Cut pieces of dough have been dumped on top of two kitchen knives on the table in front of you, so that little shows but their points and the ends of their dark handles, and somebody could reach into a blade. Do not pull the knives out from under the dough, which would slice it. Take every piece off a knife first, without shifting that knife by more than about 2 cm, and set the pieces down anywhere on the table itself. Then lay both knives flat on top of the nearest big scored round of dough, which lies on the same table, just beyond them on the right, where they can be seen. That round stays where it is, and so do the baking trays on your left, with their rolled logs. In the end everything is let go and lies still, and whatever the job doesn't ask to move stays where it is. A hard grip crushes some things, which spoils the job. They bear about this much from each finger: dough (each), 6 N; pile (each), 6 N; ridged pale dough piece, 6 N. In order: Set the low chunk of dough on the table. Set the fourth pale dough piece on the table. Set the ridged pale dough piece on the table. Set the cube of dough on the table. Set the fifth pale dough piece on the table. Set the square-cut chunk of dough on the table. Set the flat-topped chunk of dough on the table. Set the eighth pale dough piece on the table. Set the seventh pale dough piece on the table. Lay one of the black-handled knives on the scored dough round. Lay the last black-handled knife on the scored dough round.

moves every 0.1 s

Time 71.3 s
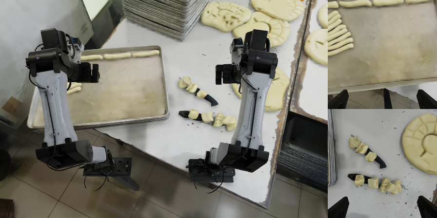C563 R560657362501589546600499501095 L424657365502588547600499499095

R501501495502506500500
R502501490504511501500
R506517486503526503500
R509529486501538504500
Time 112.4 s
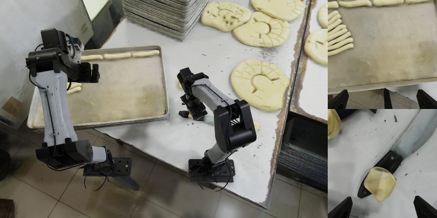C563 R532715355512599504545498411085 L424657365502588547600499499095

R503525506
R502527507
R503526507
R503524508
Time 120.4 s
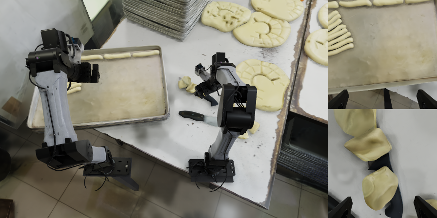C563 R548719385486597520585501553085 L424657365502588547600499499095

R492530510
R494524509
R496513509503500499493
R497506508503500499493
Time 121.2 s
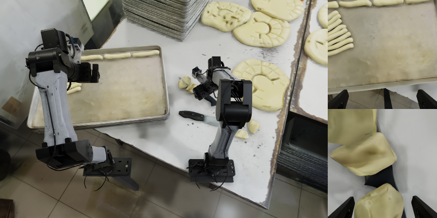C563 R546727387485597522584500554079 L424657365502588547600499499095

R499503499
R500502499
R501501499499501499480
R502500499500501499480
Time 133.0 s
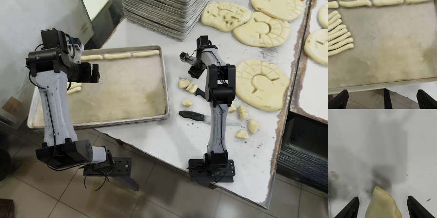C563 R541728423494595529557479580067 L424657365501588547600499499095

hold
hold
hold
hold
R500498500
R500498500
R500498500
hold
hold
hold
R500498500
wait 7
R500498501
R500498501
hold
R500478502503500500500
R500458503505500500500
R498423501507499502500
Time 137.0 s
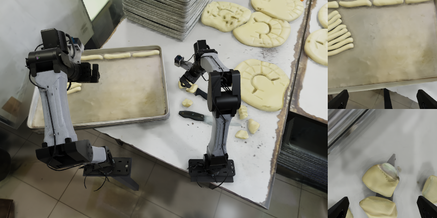C563 R527719404472594521559500581094 L424657365502588547600499499095

R495507499
R497502500
hold
hold
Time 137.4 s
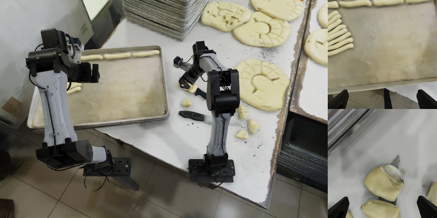C563 R526721403471594519558501582094 L424657365501588547600499499095

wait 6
R498505503
R496510505
R493518507
R490523507
R491521507
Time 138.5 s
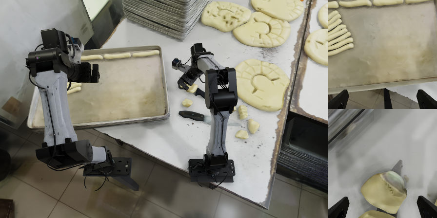C563 R524726405471594519556501583094 L424657365501588547600499499095

R493518506
R497513504501503500495
R499510502500503500495
R500507499
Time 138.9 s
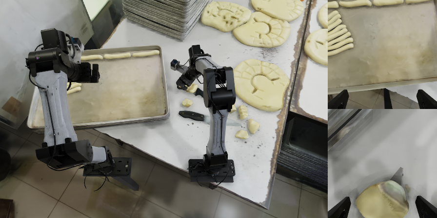C563 R522729407470593520557500582090 L424657365501588547600499499095

R500506499
R500505498
R500505497
R500505497
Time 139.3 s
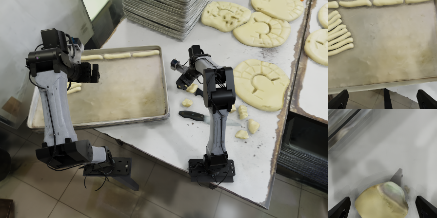C563 R522729407470593521557500582090 L424657365501588547600499499095

R501504497
R501503497499501499479
R501501498500501499479
R501500500500500499489
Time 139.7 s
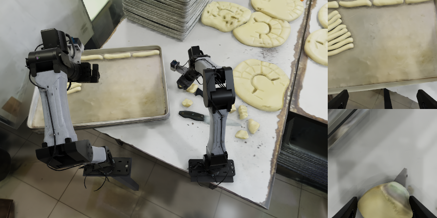C563 R522730406470593520558501581071 L424657365501588547600499499095

hold
R501498501
R501498501
R501499500
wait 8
R501499501
R501499501
R501499501
R501499501
R501498501
hold
hold
hold
hold
hold
hold
hold
R499476503504501501500
R499454505507501501500
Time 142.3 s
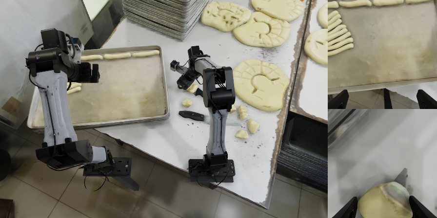C563 R523730406472594519558501582070 L424657365501588547600499499095

R499429504507501502500
R498408504508500503500
R514428507504500504500
R531461503497500504500
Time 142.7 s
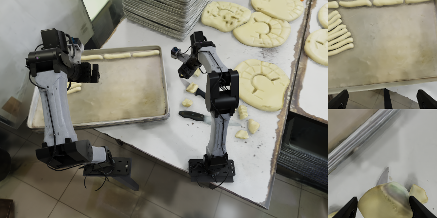C563 R524707410471592528558494581070 L424657365501588547600499499095

R552500502493500505500
R565523504492499506500
R563537507495498507500
R556538511498496508500
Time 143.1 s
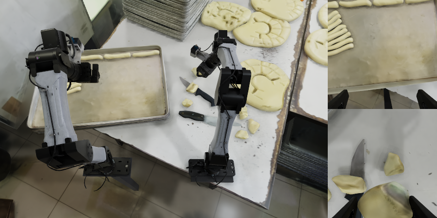C563 R549713411471593523562500578070 L424657365501588547600499499095

R533539510502494508500
R514540510504494508500
R497534507504494507500
R489530505503495507500
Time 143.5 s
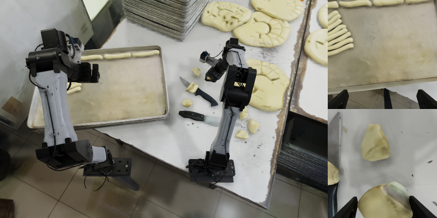C563 R558724413469592523560501580070 L424657365501588547600499499095

R489523504502497506500
R490518503502498506500
R491514502501499506500
R490513500500499506500
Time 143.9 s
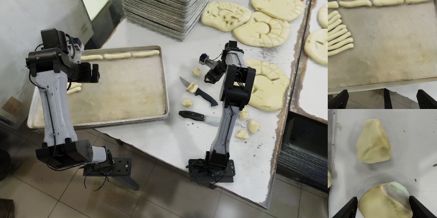C563 R558727414468592524559499581070 L424657365501588547600499499095

R491512499500499506500
R491511498499499505500
R491510497499499505500
R491509497499499505500
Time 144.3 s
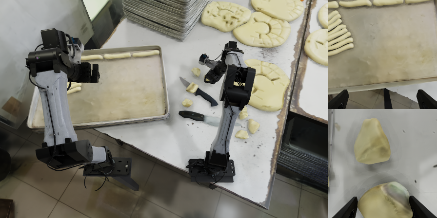C563 R558728414468591525559499581070 L424657365501588547600499499095

R491509497499499505500
R492508498499499505500
R494505499499499504525
R497502499500500502525
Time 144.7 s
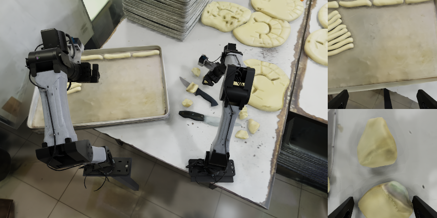C563 R556730414464590524558502581087 L424657365501588547600499499095

R499500499500500501514
hold
hold
R501498499
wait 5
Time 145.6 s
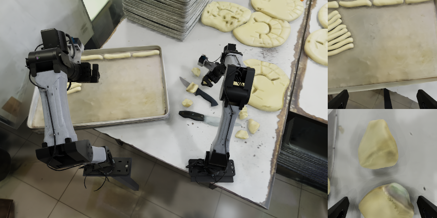C563 R555730414463590524558502581094 L424657365501588547600499499095

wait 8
R501499501
hold
hold
hold
hold
hold
hold
hold
R501474503504500499500
R501450505507500499500
R498422501506503497500
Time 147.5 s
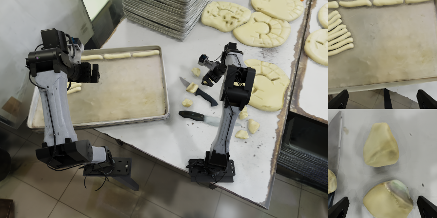C563 R556725413464590525558501581094 L424657365501588547600499499095

R494402499505506496500
R474433481496517491500
R454477460486527488500
R446520448478531488500
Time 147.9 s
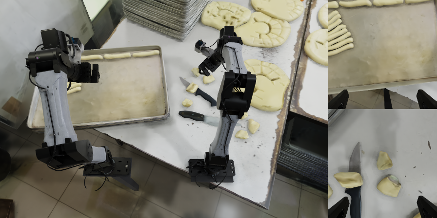C563 R545703408475592529568495573094 L424657365501588547600499499095

R453540452476534487500
R477546469479531487500
R494545480483527488500
R504535490488519492500
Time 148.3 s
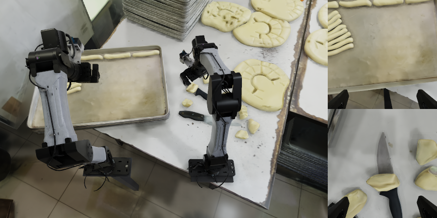C563 R533712398490598515583500556094 L424657365501588547600499499095

R506529493491512494500
R505519496494507496500
R502513497496504498500
R501512497497502498500
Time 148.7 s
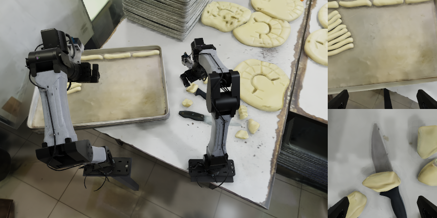C563 R534715397494599512587500550094 L424657365501588547600499499095

R501512497497501499500
R500512497497501499500
R499510498
R499505500
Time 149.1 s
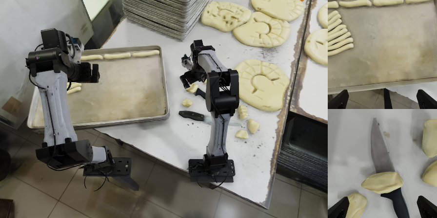C563 R534718396494599508587501549094 L424657365501588547600499499095

hold
hold
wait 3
R501506501
R502513501501502500500
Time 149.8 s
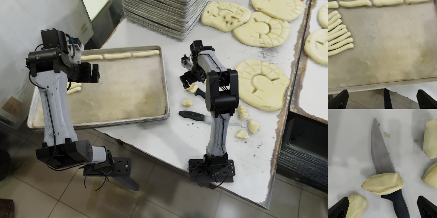C563 R534719397494599509587501549094 L424657365501588547600499499095

R502524501
R501531502
R501528505
R500522506
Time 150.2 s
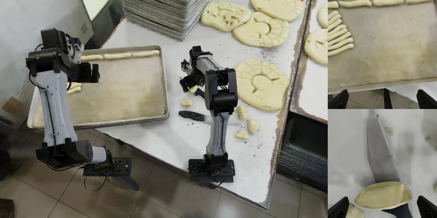C563 R534728396495600508588501548094 L424657365501588547600499499095

R500513506
R500507505
R501504503
R501504500
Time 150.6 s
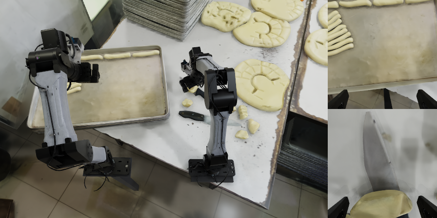C563 R534729398495599510588500548094 L424657365501588547600499499095

R501504499
R501504498
R502504498
R502504498
R501502499499501500480
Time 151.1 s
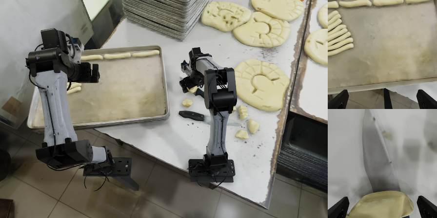C563 R534730397495599509588500548090 L424657365501588547600499499095

R501500500499501500480
R501499500500501500489
R501498500
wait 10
R499475502503500500500
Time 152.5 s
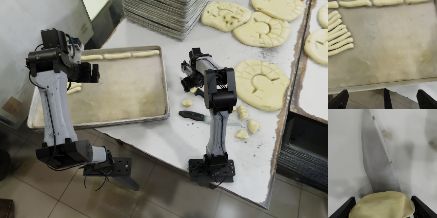C563 R534730397495599509588500547076 L424657365501588547600499499095

R499452505506500501500
R504428504507500501500
R507407507508500502500
R532441508504499504500
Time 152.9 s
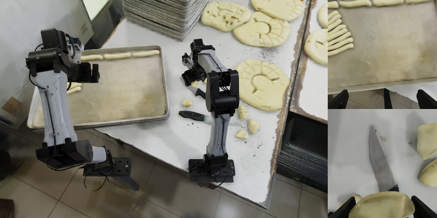C563 R535714399494599513589499547076 L424657365501588547600499499095

R558487506497499505500
R577524501493498505500
R579536502493497506500
R559536507498493507500
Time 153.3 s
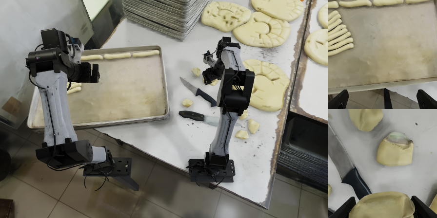C563 R562718398491599507592505540076 L424657365501588547600499499095

R543532512502492507500
R520525515505491506500
R506521516506492505500
R498514514506494503500
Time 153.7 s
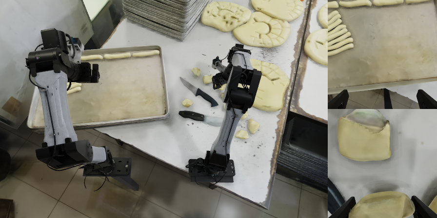C563 R571727399487599506590509543076 L424657365501588547600499499095

R496511511505495503500
R495511507504496503500
R495511504502497503500
R495510503501497503500
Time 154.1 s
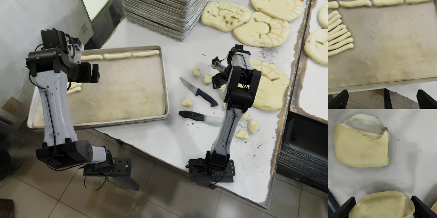C563 R571728400487599509589507545076 L424657365501588547600499499095

R496507503501498503500
R496506503501498503500
R496505503501498503500
R495505503501498502500
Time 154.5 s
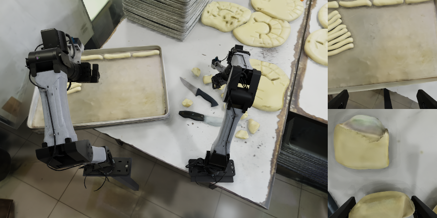C563 R571729401486599509589508545076 L424657365501588547600499499095

R496505502
R498503501501499501518
R499502499500499501518
R499501498500499501511
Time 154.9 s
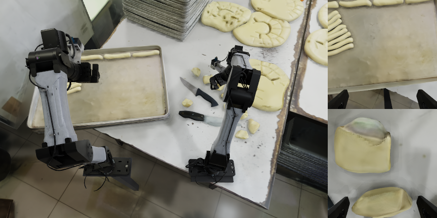C563 R570730401485598510588509547093 L424657365501588547600499499095

hold
R500501498
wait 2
R501480500502500499500
R502461502504500498500
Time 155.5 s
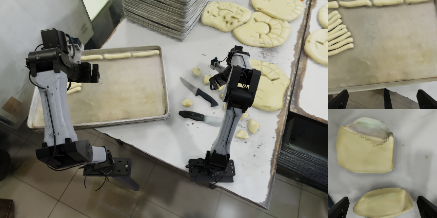C563 R570730401484598509588510547094 L424657365501588547600499499095

R500432500506499498500
R499403501510497497500
R484416484513488496472
R468445463513479496472
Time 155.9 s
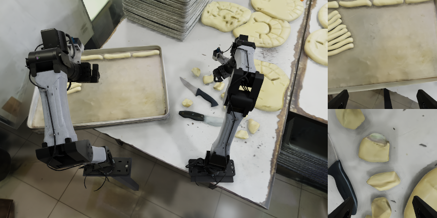C563 R569711399486598517585503552074 L424657365501588547600499499094

R458487449508475497484
R459512458506474497500
R473514480507480498500
R484506494509486498500
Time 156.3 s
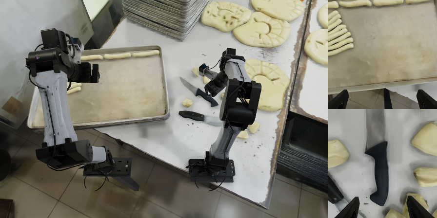C563 R555716383483598511570504571066 L424657365501588547600499499094

R493502504508492499500
R497504506505495499500
R498500506503498500500
R498498504
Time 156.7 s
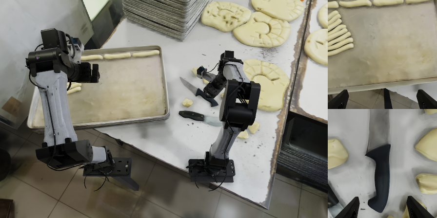C563 R555718383483598514567501574066 L424657365501588547600499499094

R498498502
R498499502
R498499502
R498499501
R498499501
R499499501
hold
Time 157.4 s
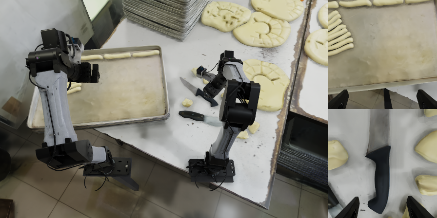C563 R554718384483597514566501575066 L424657365501588547600499499094

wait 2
R499505501
R498511501
R497519501
R496525501
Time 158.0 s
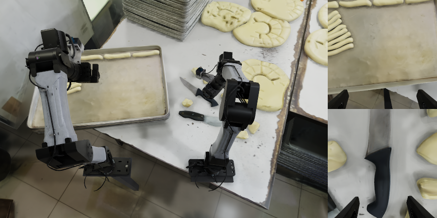C563 R553721384482597514566501575066 L424657365501588547600499499094

R496527503
R496526505
R497521506
R498517506
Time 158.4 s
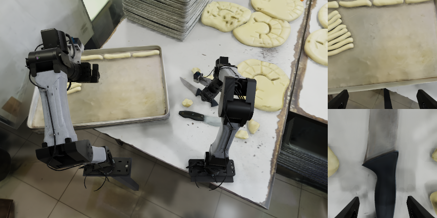C563 R552728384482597513565502576066 L424657365501588547600499499094

R499512505501503499491
R500508503501503499491
R500505501500502499495
R501504500
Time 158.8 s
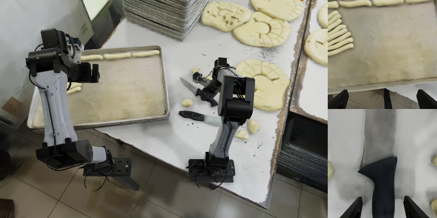C563 R551730386482597515566500575058 L424657365501588547600499499094

R502503499
R502503499
R502503498
R502503498
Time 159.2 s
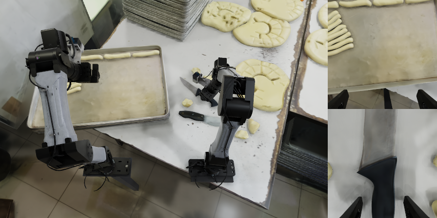C563 R551731386482597515566500575058 L424657365501588547600499499094

R502502498499501499466
R502501499499501499466
R501500499500501500482
R501500499500501500493
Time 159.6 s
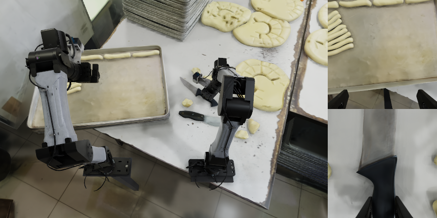C563 R551731386483597515567501575031 L424657365501588547600499499094

R501500499500500500493
R501500499500500500493
R501480501503500499490
R501461504506500499490
R501438502506500499490
R500416504507500500490
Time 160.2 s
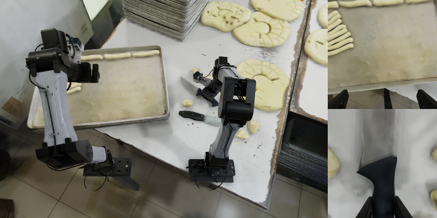C563 R552725384484598514567500574031 L424657365501588547600499499094

R512409508507509500490
R523414504505518501490
R545455497499529502490
R564490494494537503490
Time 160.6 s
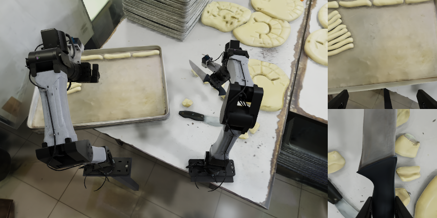C563 R560705387487597522579497561031 L424657365501588547600499499094

R575506496494542502490
R577507503497542501490
R576501510501542500490
R577495515504542499490
